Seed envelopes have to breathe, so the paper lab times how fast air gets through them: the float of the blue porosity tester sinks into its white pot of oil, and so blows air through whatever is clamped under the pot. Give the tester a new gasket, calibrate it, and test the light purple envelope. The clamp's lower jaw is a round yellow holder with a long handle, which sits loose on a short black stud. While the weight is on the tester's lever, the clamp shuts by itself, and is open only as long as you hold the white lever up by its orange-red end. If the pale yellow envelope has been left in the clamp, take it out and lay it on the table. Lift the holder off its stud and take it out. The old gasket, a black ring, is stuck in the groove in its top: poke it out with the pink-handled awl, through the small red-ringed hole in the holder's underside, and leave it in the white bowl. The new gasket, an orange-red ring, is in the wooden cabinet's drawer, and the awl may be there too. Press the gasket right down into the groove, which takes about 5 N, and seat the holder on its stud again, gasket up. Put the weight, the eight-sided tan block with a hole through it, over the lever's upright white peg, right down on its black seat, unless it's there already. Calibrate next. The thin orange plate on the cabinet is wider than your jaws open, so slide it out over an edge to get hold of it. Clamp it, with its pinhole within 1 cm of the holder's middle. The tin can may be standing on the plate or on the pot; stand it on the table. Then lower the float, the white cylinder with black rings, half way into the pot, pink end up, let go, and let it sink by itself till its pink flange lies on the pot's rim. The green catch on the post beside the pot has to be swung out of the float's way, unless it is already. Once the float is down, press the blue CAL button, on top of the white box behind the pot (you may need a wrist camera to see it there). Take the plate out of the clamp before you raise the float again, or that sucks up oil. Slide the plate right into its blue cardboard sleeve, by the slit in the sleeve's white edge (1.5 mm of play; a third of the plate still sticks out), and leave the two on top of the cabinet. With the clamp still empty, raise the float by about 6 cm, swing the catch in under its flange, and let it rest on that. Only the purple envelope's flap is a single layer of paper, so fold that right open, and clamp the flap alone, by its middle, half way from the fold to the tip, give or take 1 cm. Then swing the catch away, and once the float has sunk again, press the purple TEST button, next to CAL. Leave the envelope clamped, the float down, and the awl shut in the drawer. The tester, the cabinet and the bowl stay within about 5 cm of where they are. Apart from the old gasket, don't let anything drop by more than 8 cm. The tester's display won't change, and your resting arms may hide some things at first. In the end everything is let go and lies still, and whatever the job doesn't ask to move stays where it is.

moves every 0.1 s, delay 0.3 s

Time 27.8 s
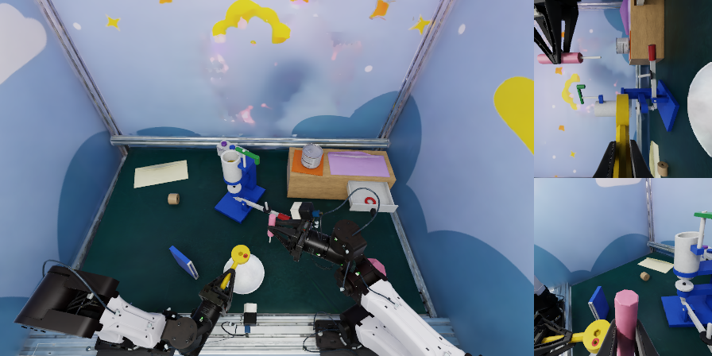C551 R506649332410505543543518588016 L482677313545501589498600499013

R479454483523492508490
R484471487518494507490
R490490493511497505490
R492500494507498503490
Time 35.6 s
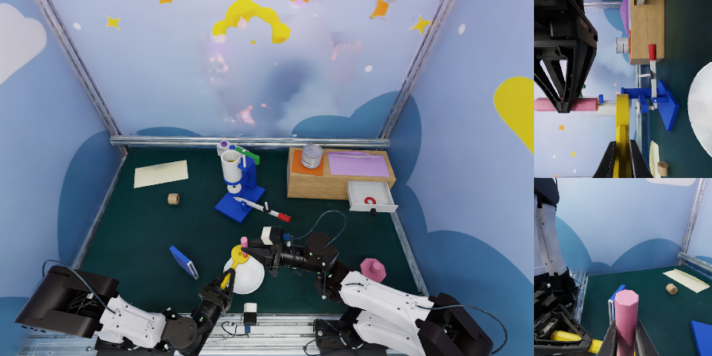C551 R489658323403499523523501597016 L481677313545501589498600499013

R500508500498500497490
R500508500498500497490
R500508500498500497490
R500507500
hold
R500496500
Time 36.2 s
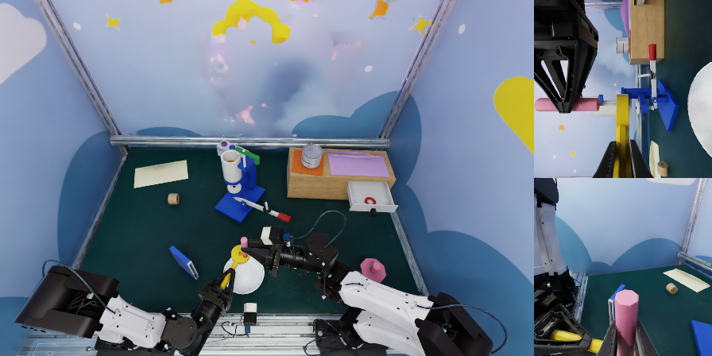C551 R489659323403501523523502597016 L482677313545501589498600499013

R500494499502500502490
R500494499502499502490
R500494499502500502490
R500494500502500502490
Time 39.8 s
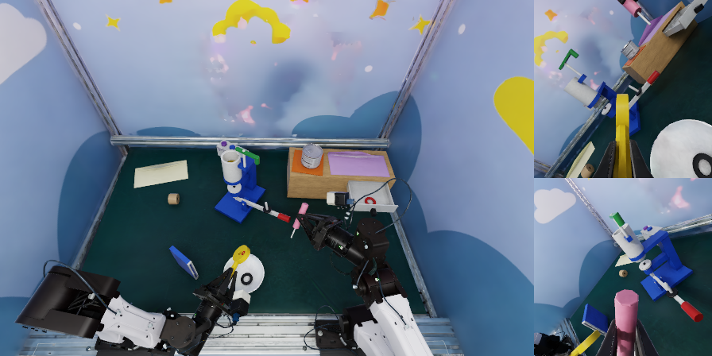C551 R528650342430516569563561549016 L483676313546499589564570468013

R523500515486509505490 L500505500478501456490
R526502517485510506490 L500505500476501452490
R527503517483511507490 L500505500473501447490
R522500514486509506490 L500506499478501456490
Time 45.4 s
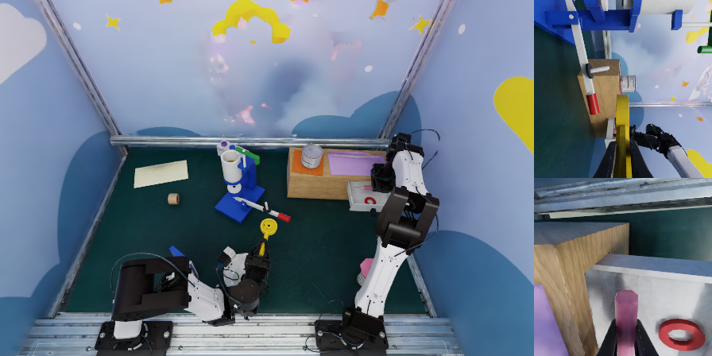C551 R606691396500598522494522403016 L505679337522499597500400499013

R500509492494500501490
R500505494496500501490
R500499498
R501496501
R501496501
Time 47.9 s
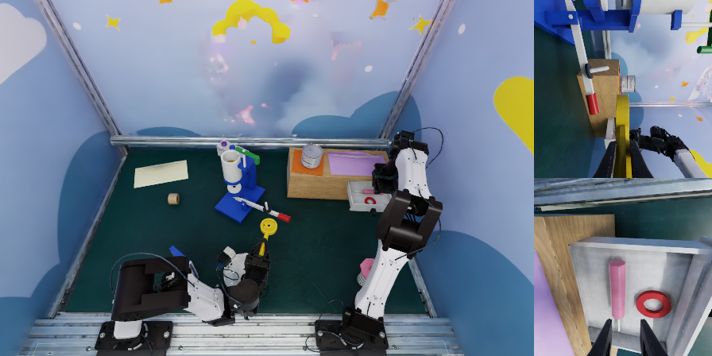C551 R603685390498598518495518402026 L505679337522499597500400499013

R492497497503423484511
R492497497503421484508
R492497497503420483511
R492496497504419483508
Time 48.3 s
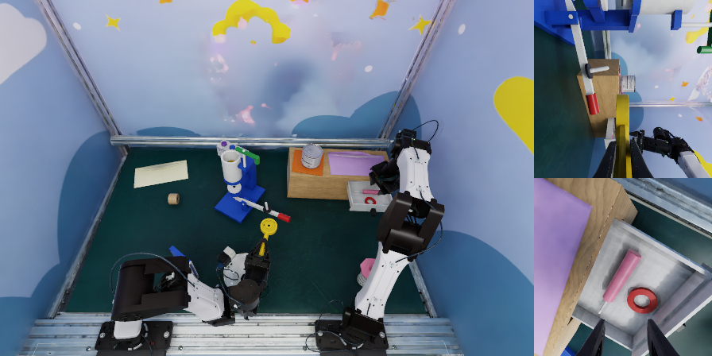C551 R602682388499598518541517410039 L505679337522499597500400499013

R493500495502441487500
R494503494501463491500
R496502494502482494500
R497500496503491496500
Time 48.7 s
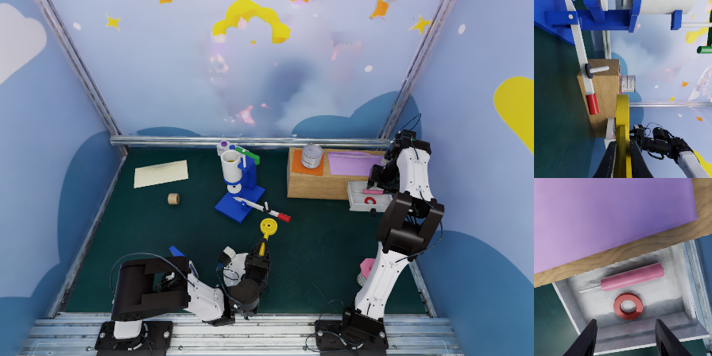C551 R602682387500598519593507463053 L505679337522499597500400499013

R497497498504495496500
R497496499504497497500
R497497500503498498500
R496498501503498499500
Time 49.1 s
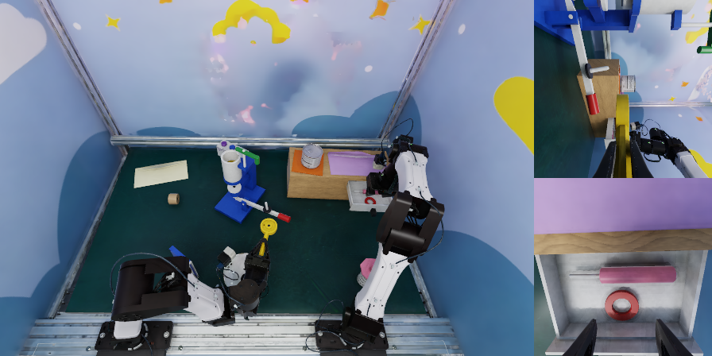C551 R602687384501599515600500491053 L505679337522499597500400499013

R495496501503498499500
R495496500503498500500
R494495500503498500500
R494494501503498500500
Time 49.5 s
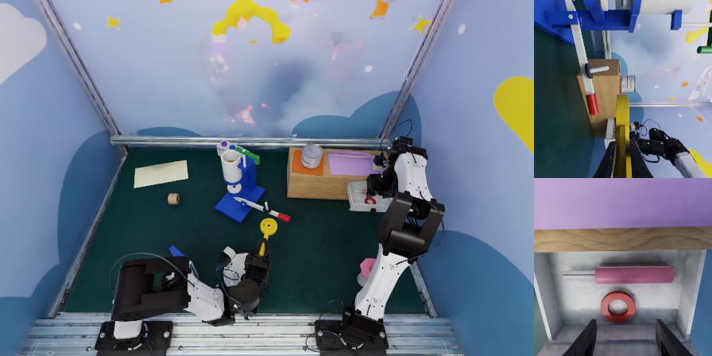C551 R603688384503599516600498492053 L505679337522499597500400499013

R494494500503499500500
R494493500503499500500
R494493501
R495494502
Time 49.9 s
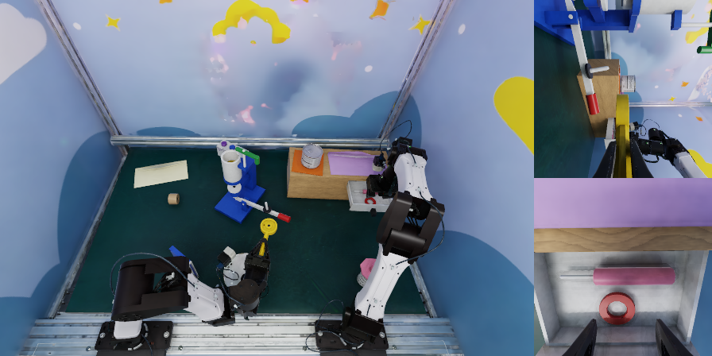C551 R603688384504599516600497493053 L505679337522499597500400499013

R496498502
R498501500
R499502500
hold
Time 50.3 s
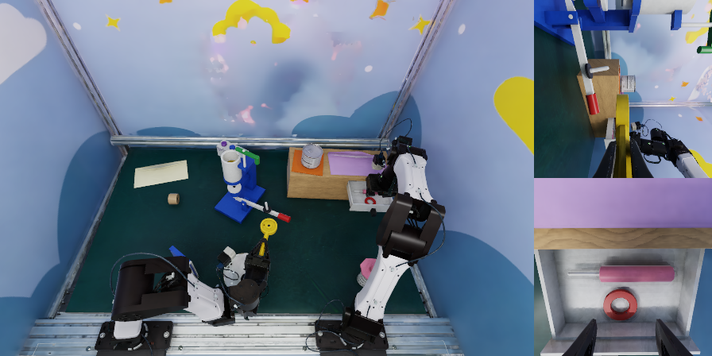C551 R602686384504598518600497493053 L505679337522499597500400499013

hold
hold
R498514503498501501500
R497528506497502501500
R495536504494502502500
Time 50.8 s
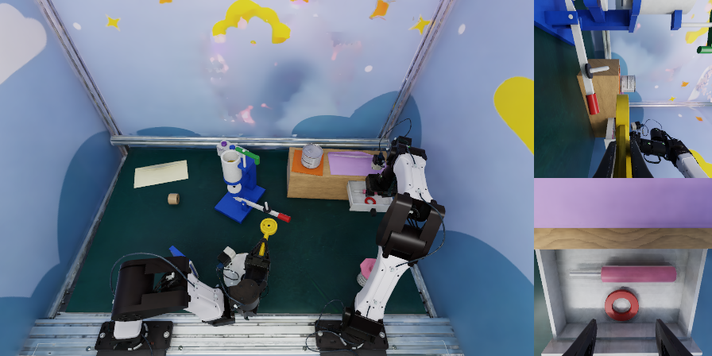C551 R601687384504598518600497494053 L505679337522499597500400499013

R494542500492502502500
R499527499495501501500
R503511498498500500500
R504502500500500499480
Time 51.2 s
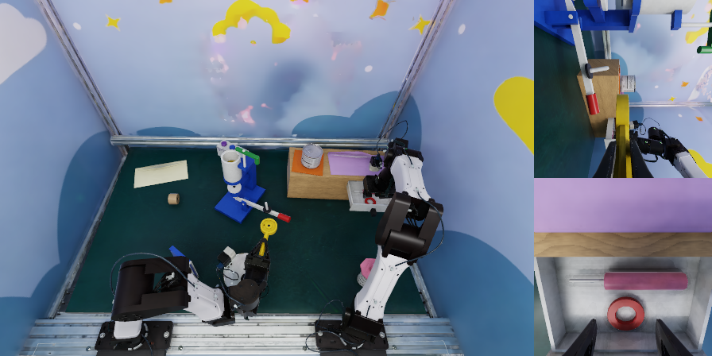C551 R600691385503598517600498494053 L505679337522499597500400499013

R504501501500500499480
R503502500500500499489
R504502500499500499495
R504502499499500499495
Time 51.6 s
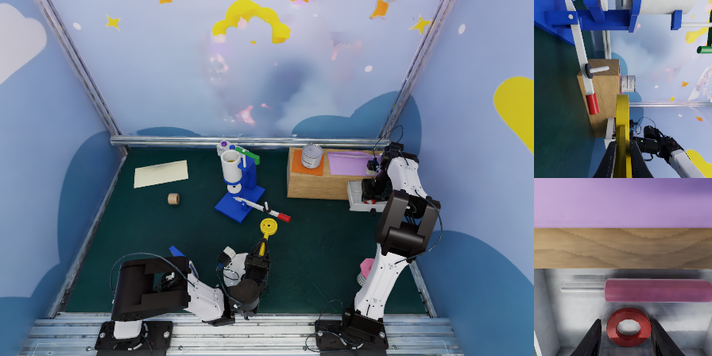C551 R599695385502599515600498494042 L505679337522499597500400499013

R503502499499500499495
R501478497502499501505
R498454494505499503500
R485448491506496504500
R473450487507494503500
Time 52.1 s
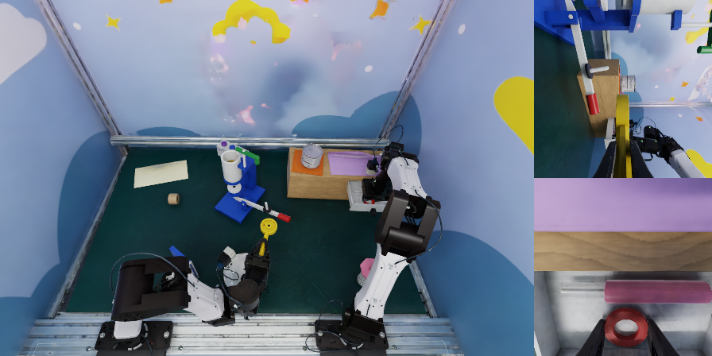C551 R599694385503599515600498494039 L505679337522499597500400499013

R465463484505492503500
R457478484503492503500
R454489485502493503500
R455492487502494503500
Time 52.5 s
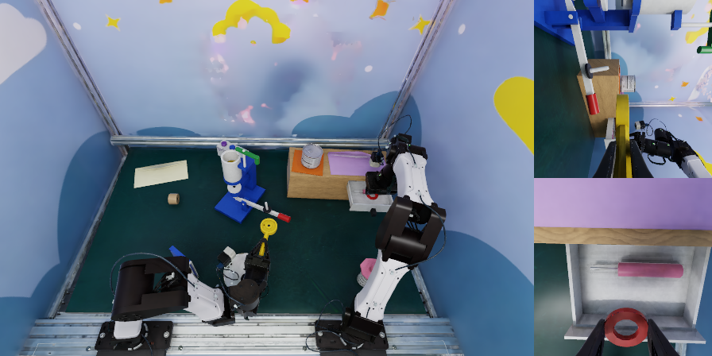C551 R598683384501598522600499496039 L505679337522499597500400499013

R458490486502495502500
R460489485502495501500
R460490481501495501500
R471494485
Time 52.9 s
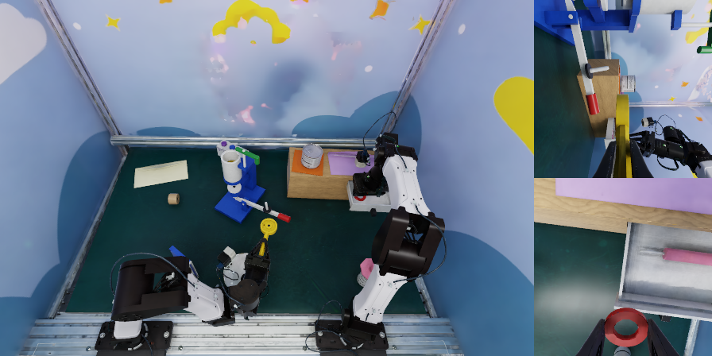C551 R584677378498597524600501506039 L505679337522499597500400499013

R473495482498498499500
R473497478496498498500
R467498471494496497500
R476498476495497497500
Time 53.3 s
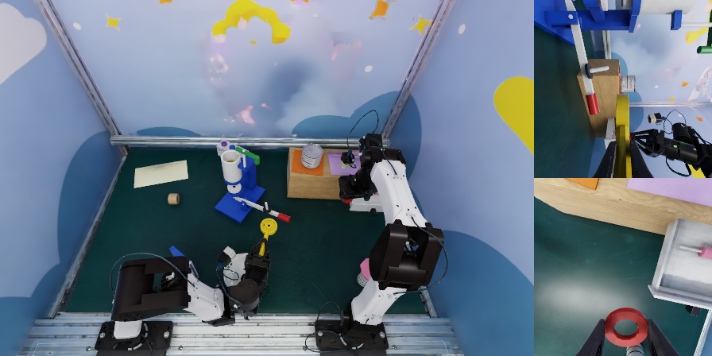C551 R570673373495596526599501515039 L505679337522499597500400499013

R477497478496498497500
R474497479496497497500
R466496477496495497500
R475497482497497498500
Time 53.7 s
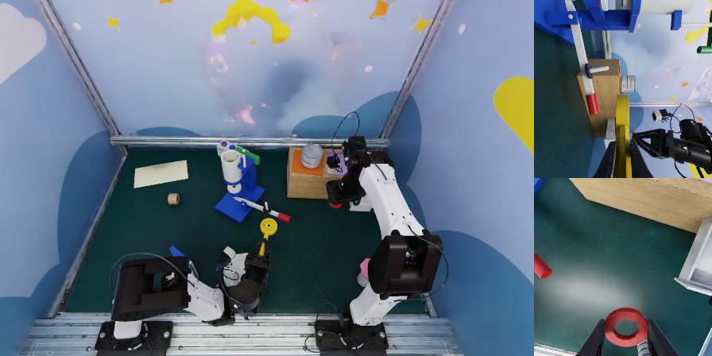C551 R560672368494597523597501522039 L505679337522499597500400499013

R477494485498498498500
R475491487498497498500
R466487486499495498500
R472486490500496499500
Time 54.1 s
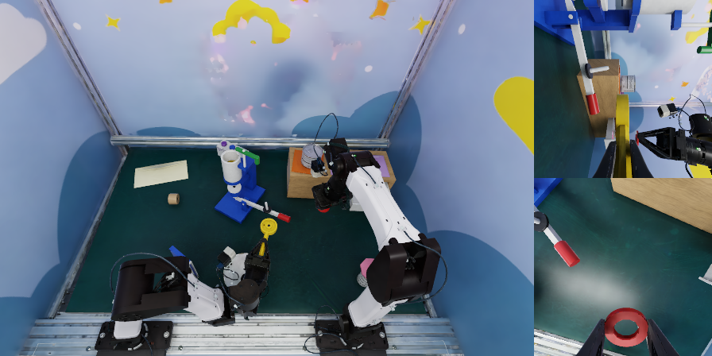C551 R549670363494598521595500531039 L505679337522499597500400499013

R473491490498497498500
R471498488495497497500
R464502485494495495500
R473504489494497496500
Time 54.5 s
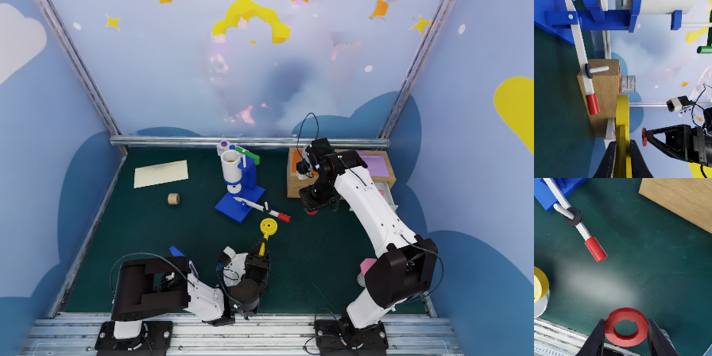C551 R538667359493598520592499539039 L505679337522499597500400499013

R474503491496497497500
R472499493498497497500
R463496493499494498500
R467497494499495498500
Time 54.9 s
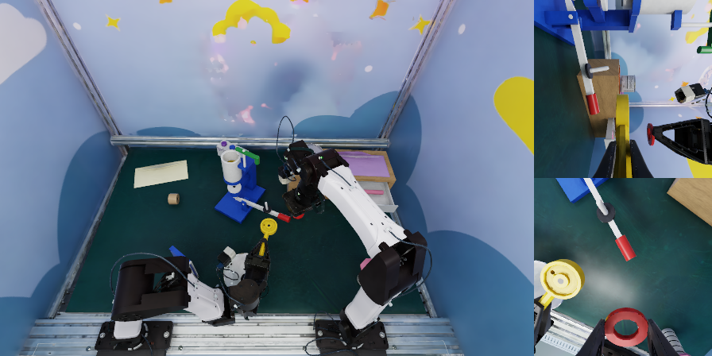C551 R528666354493598516588499547039 L505679337522499597500400499013

R470503497499496498500
R473507499500496499500
R471509500501496499500
R472508502502496500500
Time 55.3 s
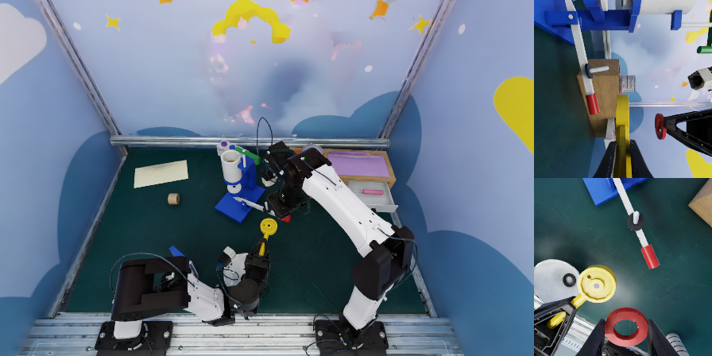C551 R517665352492599515584499554039 L505679337522499597500400499013

R481505505503499500500
R491507506502501500500
R498510505
R500513503
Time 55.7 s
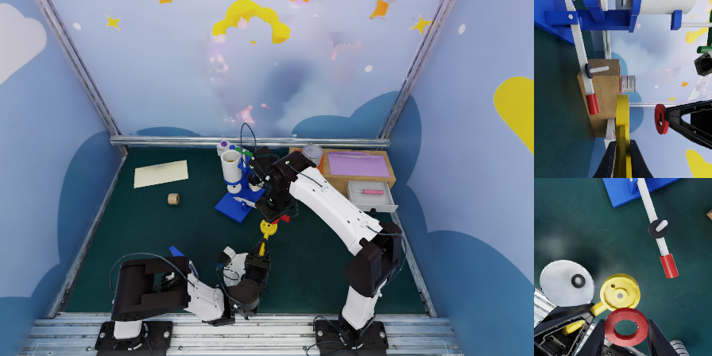C551 R508667350491599513580499560039 L505679337522499597500400499013

R502514501500502498500
R502510501
R502508501501501499500
R503507500
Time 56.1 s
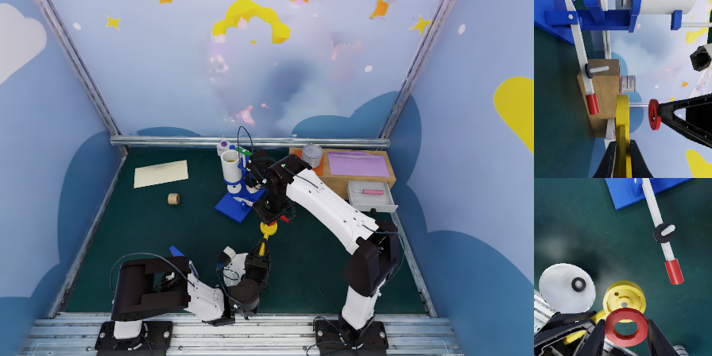C551 R507670350491599514579499561039 L505679337522499597500400499013

R503504501
R502501502
R502499503
R502499503
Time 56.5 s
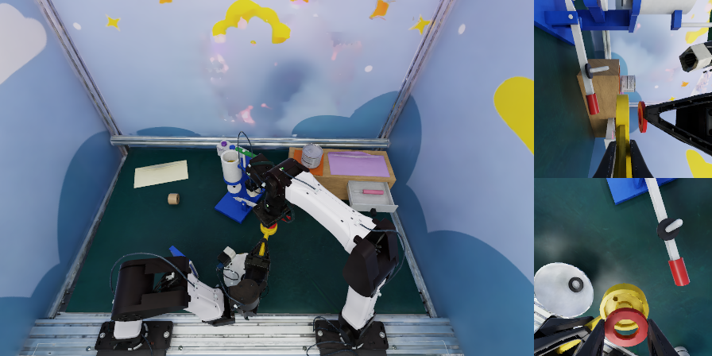C551 R507673349492599512579499561039 L505679337522499597500400499013

R502499502
R502499501
R502499501
R503499501
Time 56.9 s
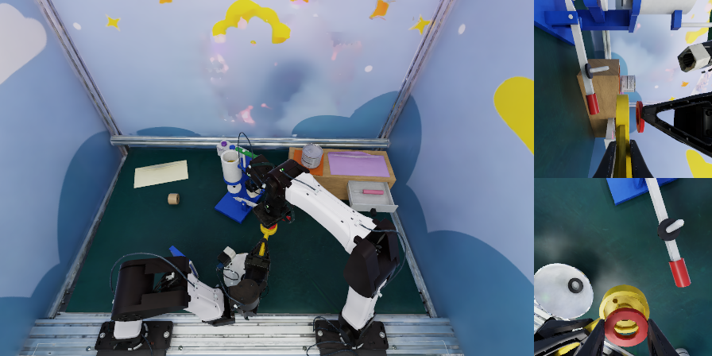C551 R507674350492599512579499561039 L505679337522499597500400499013

R502499501
hold
hold
hold
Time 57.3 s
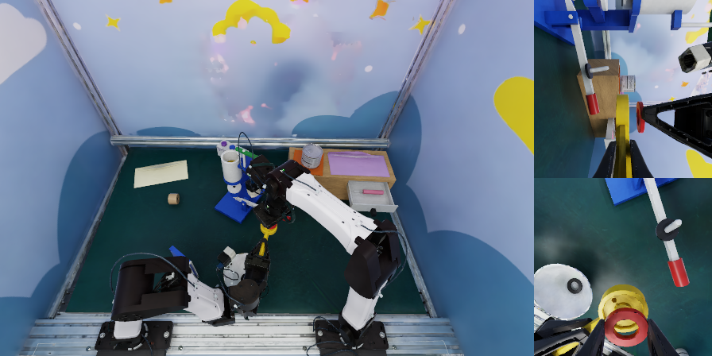C551 R508674350492599513580498561039 L505679337522499597500400499013

hold
R498503501499500499500
R496506501
R495508501
R495508502
R495510500
R496513499
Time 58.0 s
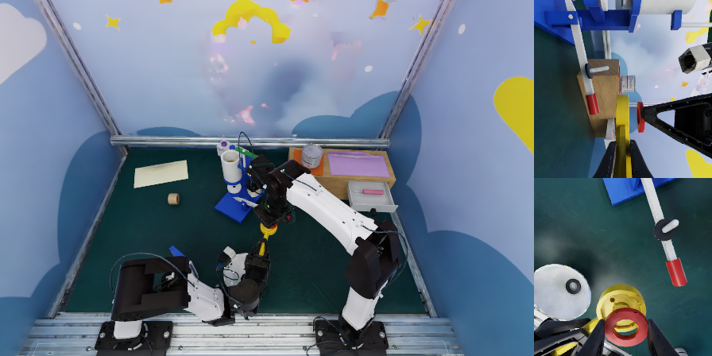C551 R508674350492599514580498560039 L505679337522499597500400499013

R497511498
R497506499
R497502500
R497502500
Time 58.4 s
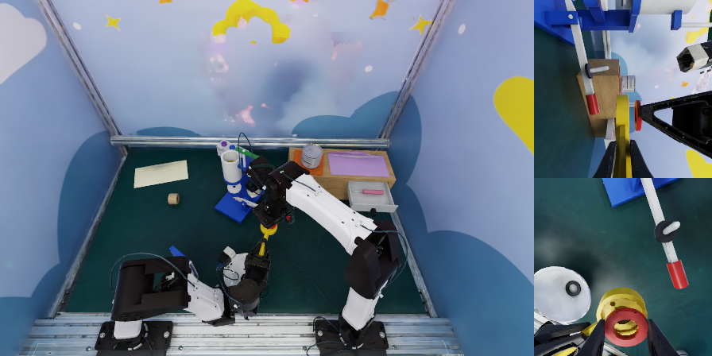C551 R507675350492599514580498560039 L505679337522499597500400499013

R497502500
R497502500
R497502500
R497502500
R497502501
R498502501
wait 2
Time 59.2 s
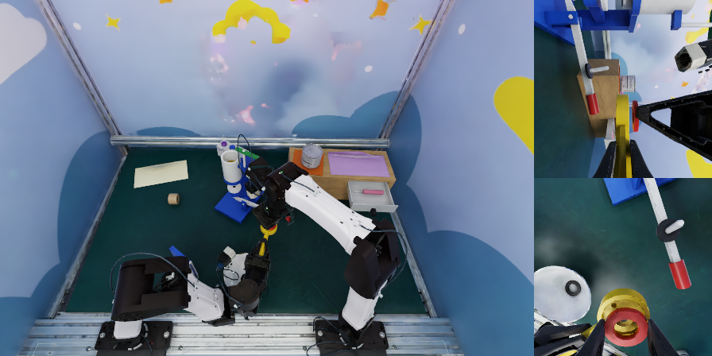C551 R507676350492599514580498560039 L505679337522499597500400499013

hold
hold
R499502499
R498505499
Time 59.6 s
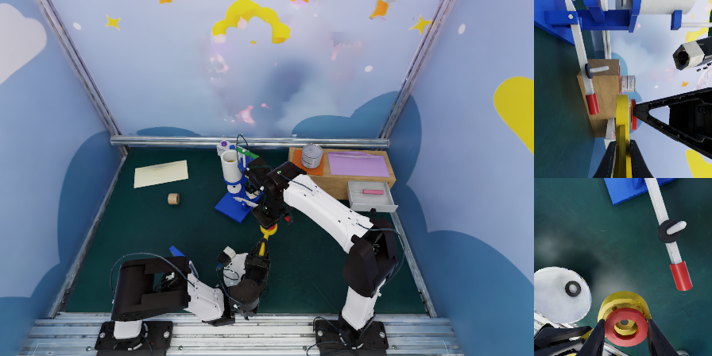C551 R507676350493599513580498560039 L505679337522499597500400499013

R498504499
R500503500
R500503501
R500503501
R500503501
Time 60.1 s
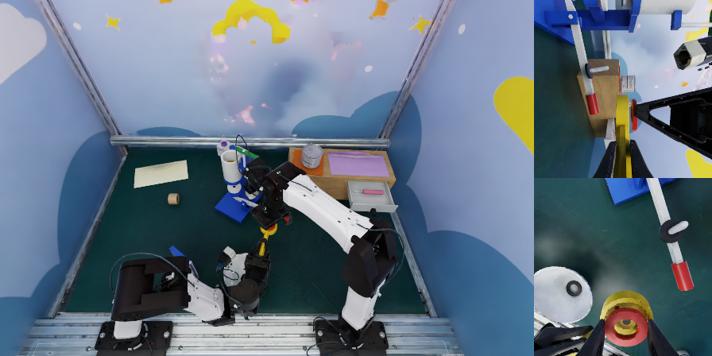C551 R506676350493599513580498560039 L505679337522499597500400499013

R500503501
R500503501
R501503501
R500503500
R501503500
R501502500
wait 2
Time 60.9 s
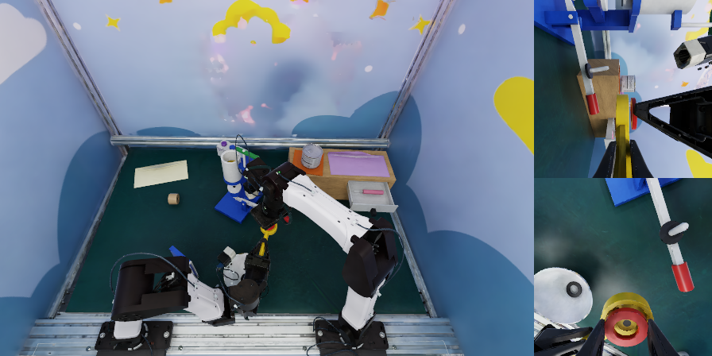C551 R506676350493599514580498560039 L505679337522499597500400499013

hold
R501502500
R502503500
R501503500
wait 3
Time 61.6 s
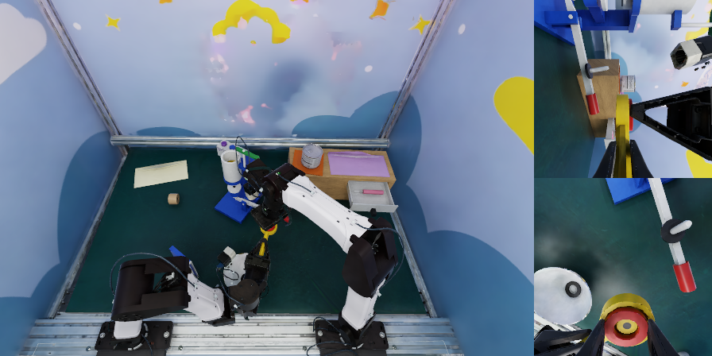C551 R506677350493599513580498560039 L505679337522499597500400499013

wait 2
R500499499500500500514
R500499499500500500509
R500499499500500500505
hold
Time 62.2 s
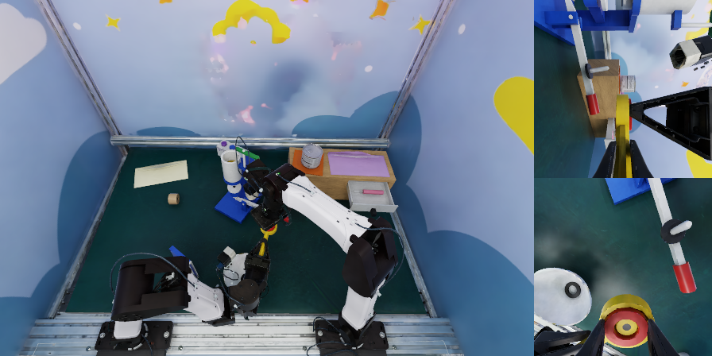C551 R506678350493599513580497560040 L505679337522499597500400499013

hold
hold
hold
R503494497498500499500
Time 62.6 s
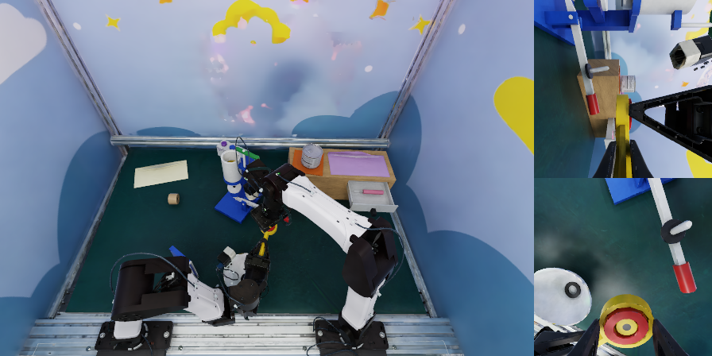C551 R506678350493599513580497560048 L505679337522499597500400499013

R506488494496500497500
R504486496497500497500
R500487500
R495494501498500499480
R492498501498500499480
R490499503500500500471
R489498505501500501481
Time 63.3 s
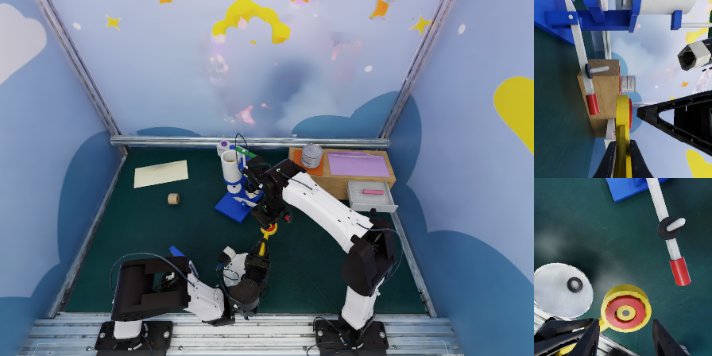C551 R507674349494599512580497560048 L505679337522499597500400499013

R488497505502500501490
R489498507502500502489
R490500507503500502489
R491501507503500502500
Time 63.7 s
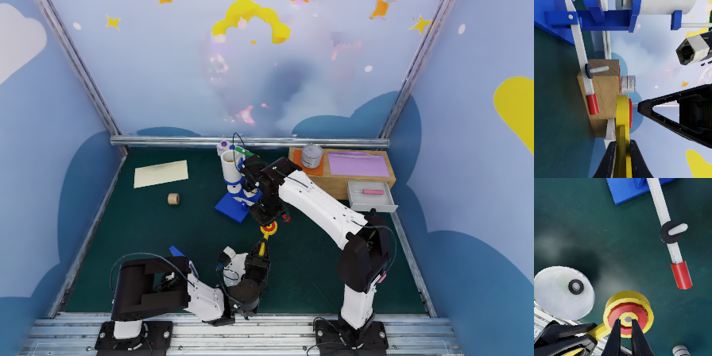C551 R505675350495599511580497560011 L505679337522499597500400499013

R493500505502500502500
R496500502
R498501501
R498501501
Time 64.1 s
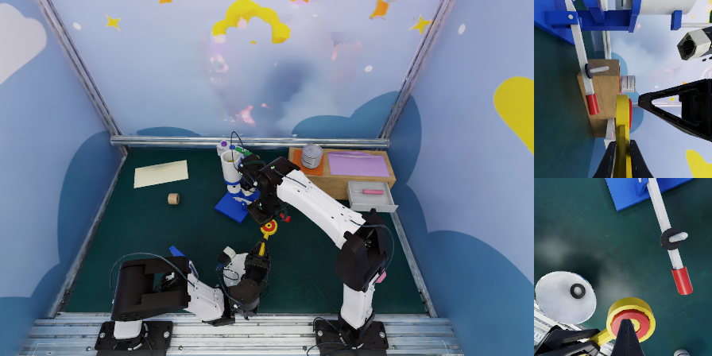C551 R503675351493599513580498560000 L505679337522499597500400499013

R498501501
R498501500
R498500500
R498500500
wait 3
R499504500
R499507500
R499511500 L500499500
R499511500 L500498500
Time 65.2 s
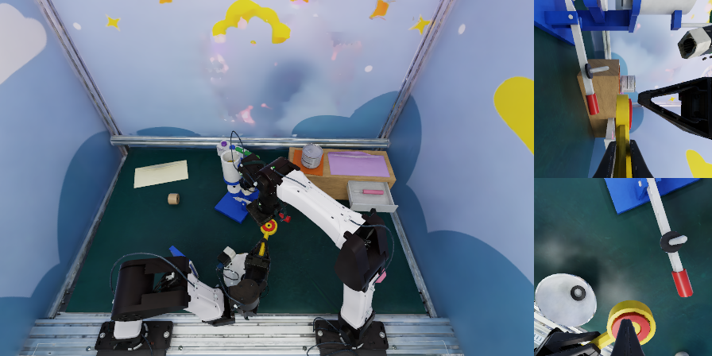C551 R503675352493599513580498560000 L505679337522499597500400499013

R499509501 L500497500
R499509500 L500495500
R499508500 L500492500500501497490
R499509500 L500489500500501495490
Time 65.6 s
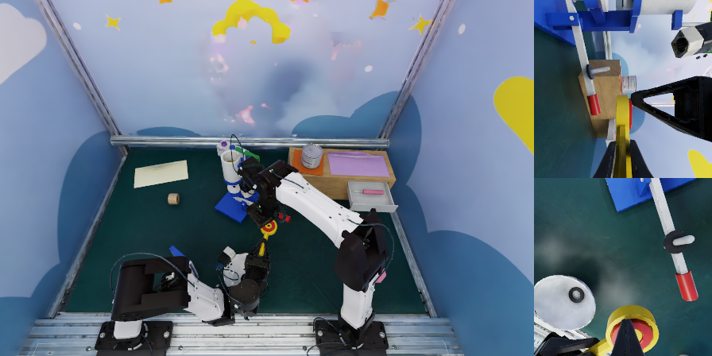C551 R503678352493599513580498560000 L505680337522500598502400499013

R500510500 L500486500501501494490
R500509500 L501484500501501493490
R500507500 L502482500501501492490
R500504500 L502482499501501492490
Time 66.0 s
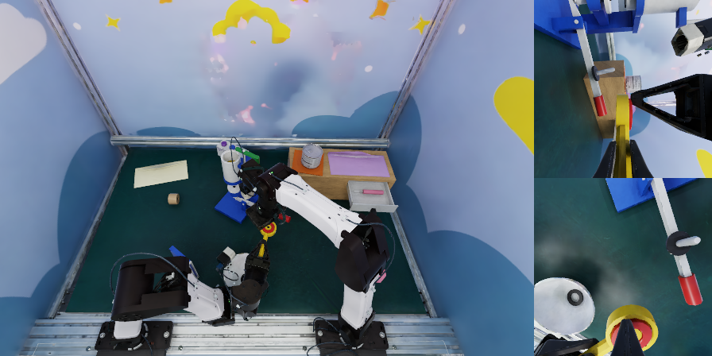C551 R503680352493599513580498560000 L504682337522502598506400500013

R500504500 L502481499501501491490
R501503500 L502481499502501491490
R501503500 L502481500502501491490
R501503499 L502481500502501491490
